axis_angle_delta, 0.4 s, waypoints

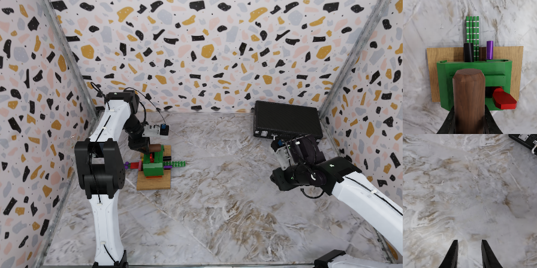R 276 -189 174, 48 20 -85, 39 -92 1, 28. L 435 265 117, 2 -29 -96, -100 -5 0, 30. Camera -136 88 848, 66 -4 -75, -2 -100 3

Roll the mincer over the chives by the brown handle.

right position: 0.0 0.0 0.0; gripper: 2.9
left position: -0.1 0.0 0.2; rotation: 0.13 0.95 -0.28 0.3; gripper: 0.0
